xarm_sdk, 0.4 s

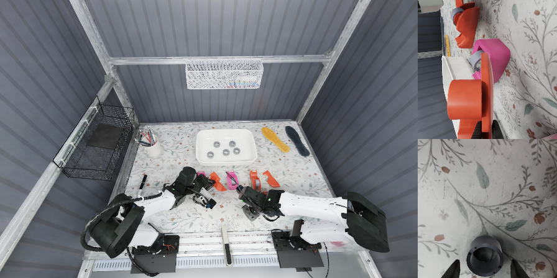R 130 -119 35, 22 15 -96, 57 -82 0, 46. L 244 50 93, 38 -76 -53, -26 46 -85, 9. Camera -121 66 886, 63 0 -77, -2 -100 -1
right.set_servo_cartesian([130.5, -119.5, 35.4, 179.8, -15.6, 35.0])
right.set_gripper_position(409)
left.set_servo_cartesian([244.4, 49.7, 92.6, -121.8, -1.4, -152.7])
left.set_gripper_position(83)

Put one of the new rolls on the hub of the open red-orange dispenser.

right.set_servo_cartesian([173.5, -118.4, 103.8, 180.2, -16.0, 32.7])
right.set_gripper_position(405)
left.set_gripper_position(0)
